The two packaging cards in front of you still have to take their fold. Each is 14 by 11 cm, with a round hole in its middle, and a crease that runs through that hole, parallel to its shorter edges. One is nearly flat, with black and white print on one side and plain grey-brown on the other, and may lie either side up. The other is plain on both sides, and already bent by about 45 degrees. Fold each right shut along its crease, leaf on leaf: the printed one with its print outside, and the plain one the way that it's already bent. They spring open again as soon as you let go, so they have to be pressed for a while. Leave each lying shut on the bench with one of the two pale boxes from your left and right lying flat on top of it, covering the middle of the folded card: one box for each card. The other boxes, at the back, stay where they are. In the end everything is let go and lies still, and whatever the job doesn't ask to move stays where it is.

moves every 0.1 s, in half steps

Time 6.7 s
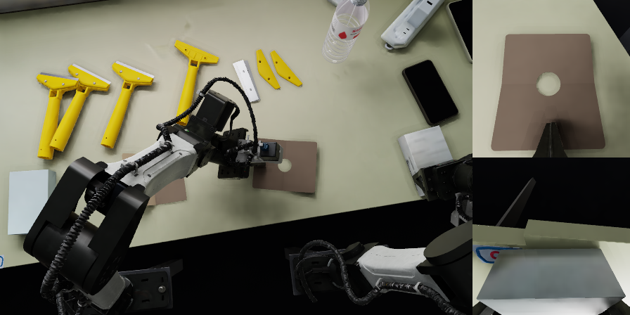C578 R606696285491597524404498471080 L513697289572569492490500400000

R500496500500500500489 L486520502501496510500
R500484500500500500491 L485520504501496510500
R500472500500500500491 L485520504501496510500
R488454500498484500490 L485520504501496510500
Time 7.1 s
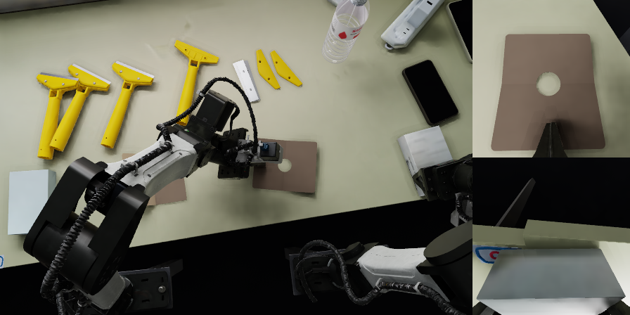C578 R605696285490597524404497471079 L513697289572569492490500401000

R476436501498468498490 L486520502501496510500
R457430504497440493490 L486520502501496510500
R439432501497418492490 L485520504501496510500
R424446497495402491490 L485520504501496510500
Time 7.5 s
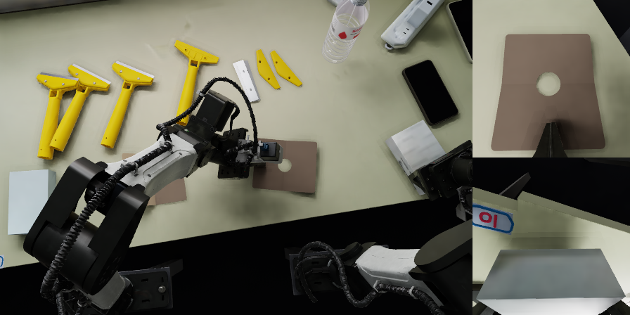C578 R598690286485597518416497447079 L513697289572569492490500401000

R418456492495396491490 L486520502501496510500
R417466490495392489490 L486520502501496510500
R415472488498392488490 L485520504501496510500
R407488485498398488490 L485520504501496510500
